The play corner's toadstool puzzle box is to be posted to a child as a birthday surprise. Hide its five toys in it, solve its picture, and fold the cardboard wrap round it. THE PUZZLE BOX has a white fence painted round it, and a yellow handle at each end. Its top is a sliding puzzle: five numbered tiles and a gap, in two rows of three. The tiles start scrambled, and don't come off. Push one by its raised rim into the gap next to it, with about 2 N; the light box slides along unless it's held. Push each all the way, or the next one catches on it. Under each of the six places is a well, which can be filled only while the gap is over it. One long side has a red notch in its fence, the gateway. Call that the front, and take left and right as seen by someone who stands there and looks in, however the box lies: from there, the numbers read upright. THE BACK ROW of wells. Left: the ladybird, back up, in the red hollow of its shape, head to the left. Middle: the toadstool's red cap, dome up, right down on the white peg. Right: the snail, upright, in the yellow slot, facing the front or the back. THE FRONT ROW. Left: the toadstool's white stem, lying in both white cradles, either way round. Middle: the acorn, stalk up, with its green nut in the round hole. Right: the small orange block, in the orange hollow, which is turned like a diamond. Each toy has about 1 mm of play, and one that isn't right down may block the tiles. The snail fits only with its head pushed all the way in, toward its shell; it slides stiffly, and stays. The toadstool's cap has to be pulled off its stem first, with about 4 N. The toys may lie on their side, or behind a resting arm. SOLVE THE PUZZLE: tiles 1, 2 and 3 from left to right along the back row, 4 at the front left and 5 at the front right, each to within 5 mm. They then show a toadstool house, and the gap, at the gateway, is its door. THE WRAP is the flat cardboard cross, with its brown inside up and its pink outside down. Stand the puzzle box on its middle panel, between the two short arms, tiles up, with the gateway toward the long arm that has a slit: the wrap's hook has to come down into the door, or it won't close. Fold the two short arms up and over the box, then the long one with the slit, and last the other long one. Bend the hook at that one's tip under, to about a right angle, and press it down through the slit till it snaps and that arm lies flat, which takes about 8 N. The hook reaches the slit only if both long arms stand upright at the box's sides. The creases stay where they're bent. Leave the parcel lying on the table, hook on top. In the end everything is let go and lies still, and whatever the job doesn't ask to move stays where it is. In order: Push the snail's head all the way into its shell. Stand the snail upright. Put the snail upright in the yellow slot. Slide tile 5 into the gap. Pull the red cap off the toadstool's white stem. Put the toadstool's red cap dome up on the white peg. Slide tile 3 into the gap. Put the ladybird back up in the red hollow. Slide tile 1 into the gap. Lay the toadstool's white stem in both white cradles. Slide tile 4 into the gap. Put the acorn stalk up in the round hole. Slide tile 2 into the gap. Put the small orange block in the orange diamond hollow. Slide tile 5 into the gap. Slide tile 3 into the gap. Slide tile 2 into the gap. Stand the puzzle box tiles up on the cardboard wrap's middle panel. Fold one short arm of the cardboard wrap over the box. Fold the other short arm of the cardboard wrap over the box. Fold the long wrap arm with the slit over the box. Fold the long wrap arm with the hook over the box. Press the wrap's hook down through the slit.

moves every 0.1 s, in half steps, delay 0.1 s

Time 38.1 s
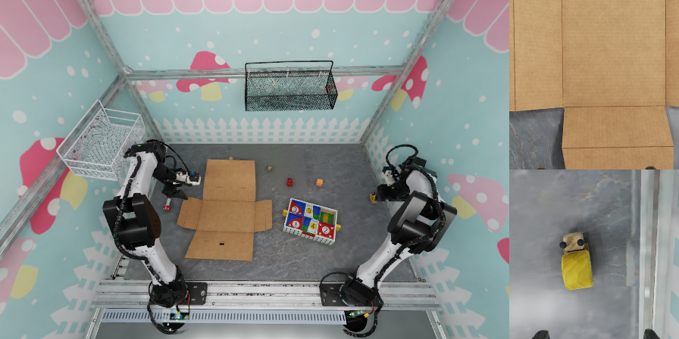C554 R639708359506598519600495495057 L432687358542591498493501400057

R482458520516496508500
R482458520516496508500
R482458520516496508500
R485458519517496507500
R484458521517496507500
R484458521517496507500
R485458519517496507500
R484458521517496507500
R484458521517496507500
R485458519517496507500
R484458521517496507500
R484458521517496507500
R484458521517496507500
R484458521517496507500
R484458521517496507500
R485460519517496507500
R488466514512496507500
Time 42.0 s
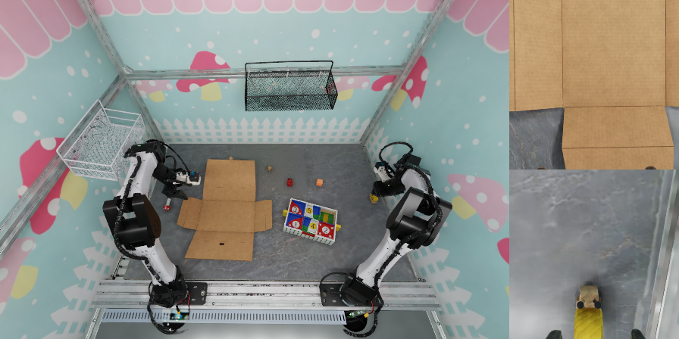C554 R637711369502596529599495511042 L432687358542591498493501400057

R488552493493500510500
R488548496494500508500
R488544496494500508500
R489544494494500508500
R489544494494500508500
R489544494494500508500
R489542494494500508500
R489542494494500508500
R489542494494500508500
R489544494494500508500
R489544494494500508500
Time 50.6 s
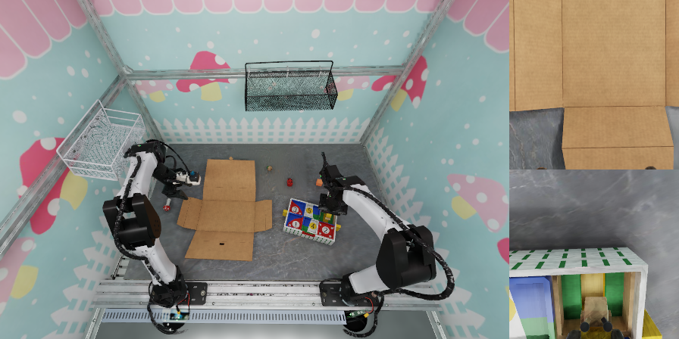C554 R575702342515598513595490470020 L432687358542591498493501400057

R504496502
R504496502
R504496502
R504496502
R504496502
R504496502
R502512505499502497500
R502526508
R502536510497502496500
R500538509
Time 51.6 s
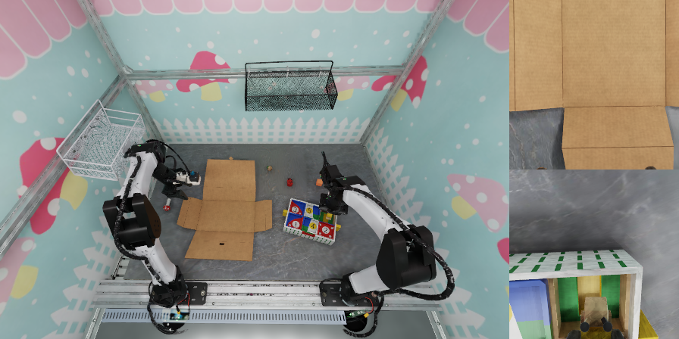C554 R575702343516598514594489469020 L432687358542591498493501400057

R498542504493500496500
R497540501491500495500
R498540499491500495500
R499538497492500498500
R497536496492500498500
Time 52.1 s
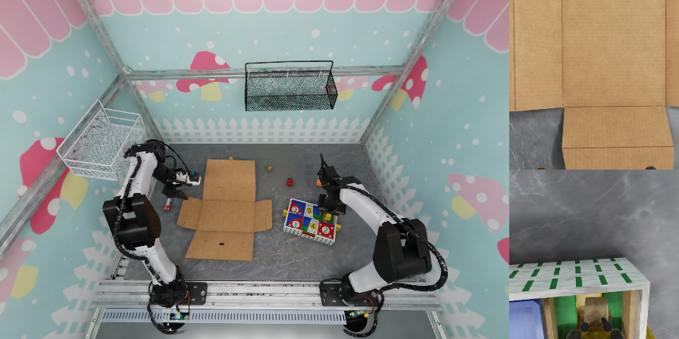C554 R576706344518598511594486468020 L432687358542591498493501400057

R497536494492498498500
R496534495492498498500
R497532494492498498500
R497528494492498498500
R497526494492498498500
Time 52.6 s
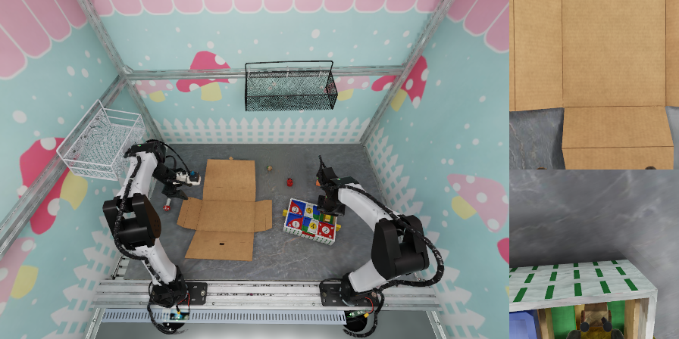C554 R576709343518598509594485468020 L432687358542591498493501400057

R497524494495498497500
R497524494495498497500
R497522494
R496520495
R496520495
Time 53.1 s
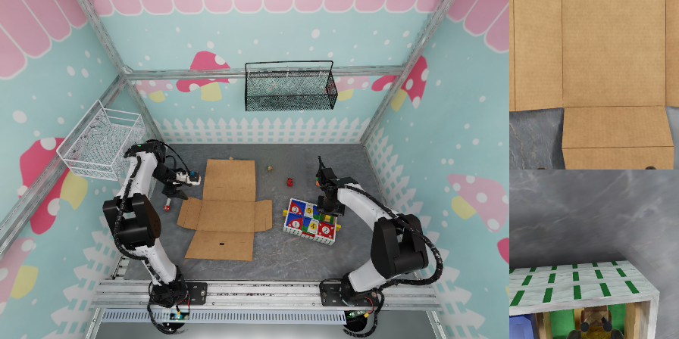C554 R576709343519598509594485468020 L432687358542591498493501400057

R496520495
R496520495
R496520495
R497518494
R498512495
R501504498
hold
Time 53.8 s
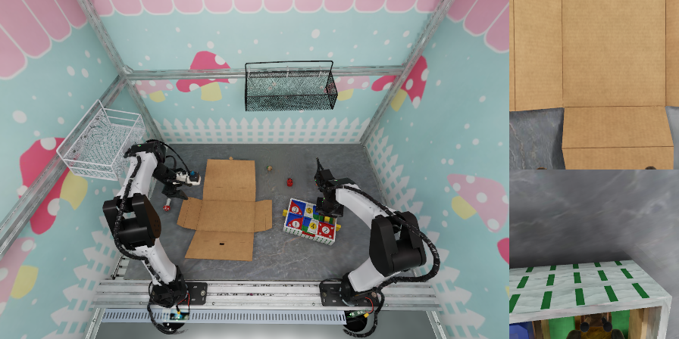C554 R575712343520598507594483469020 L432687358542591498493501400057

R498502504
R497502505
R495502509
R494500511
R494498515
R492496519
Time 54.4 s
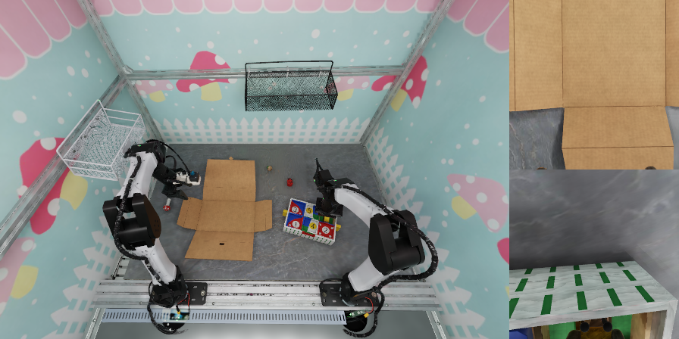C554 R575712343520598506594482470020 L432687358542591498493501400057

R491498520506500506500
R490498522510500507500
R491498520517500511500
R491500520522498514500
R492500514526498516500
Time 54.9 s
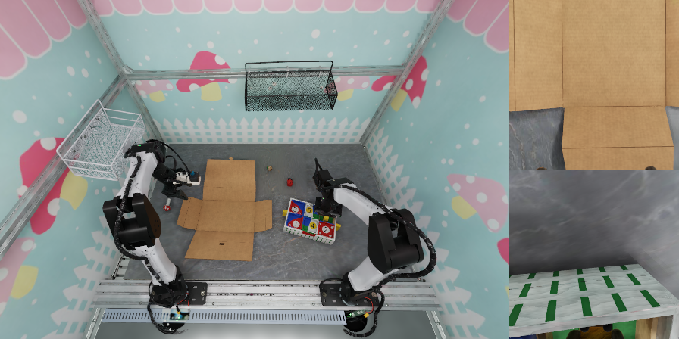C554 R575714344519598509594484469020 L432687358542591498493501400057

R492492514529498518500
R494492511527498517500
R496494507523496517500
R496494507518496514500
R499496502512496511500
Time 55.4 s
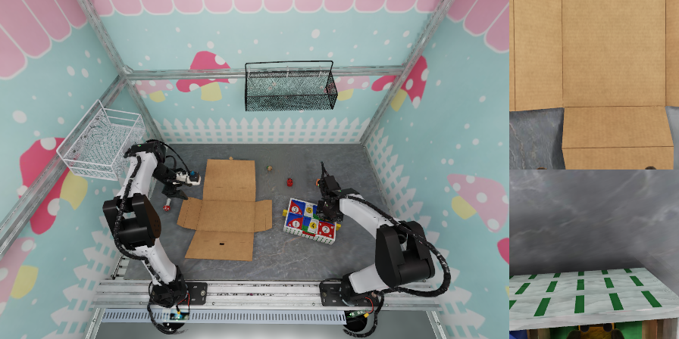C554 R575715343513597521594495467020 L432687358542591498493501400057

R499498497508498506500
R500498496506498506500
R499498497503498506500
hold
hold
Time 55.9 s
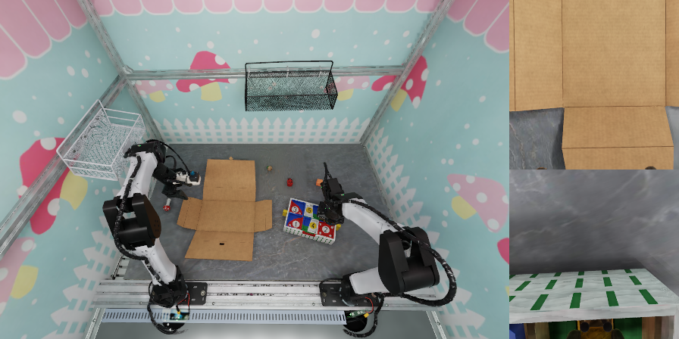C554 R575715343511596524594497467020 L432687358542591498493501400057

hold
hold
hold
hold
hold
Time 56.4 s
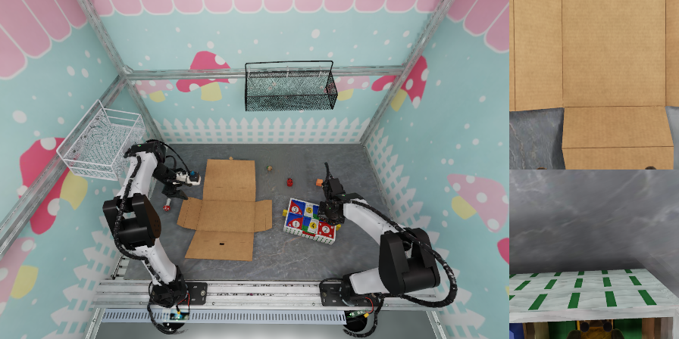C554 R575715343509596525595499468020 L432687358542591498493501400057

hold
R498498499500500500514
R498498499500500500505
hold
R499496502
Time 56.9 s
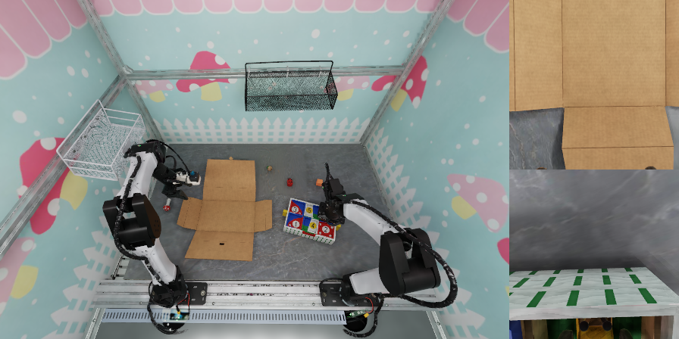C554 R575715342509597524595499468025 L432687358542591498493501400057

R499496502
R499496502
R499496502
R499496497500500500500
R501498494498500499500
R502480488494500499500
R502464483492500498500
R500440482494502499500
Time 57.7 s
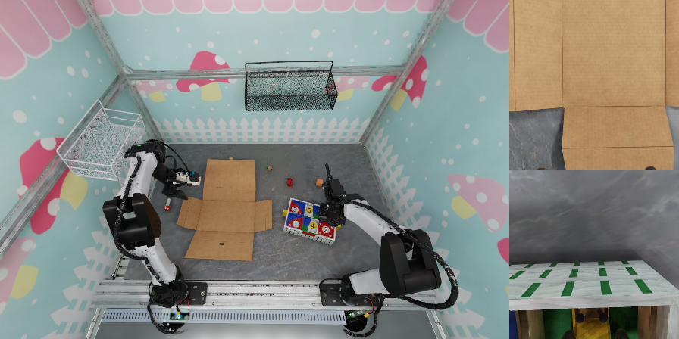C554 R576714340509597521595498468025 L432687358542591498493501400056

R500420484494502499500
R494408490502502501500
R488404493505500503500
R489434494
R491462495
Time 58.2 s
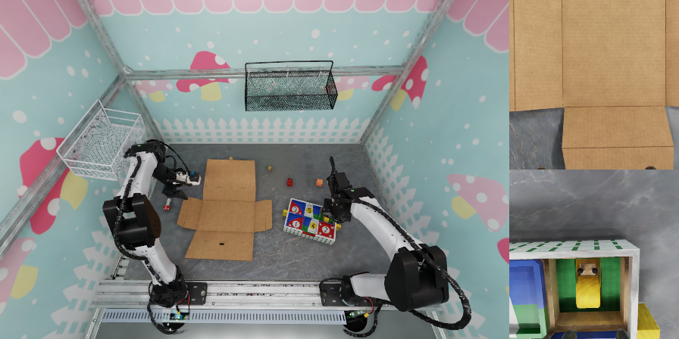C554 R575699339509597524595499469025 L432687358542591498493501400056

R495486497
R495492502
R494490508
R494490511
R494490511
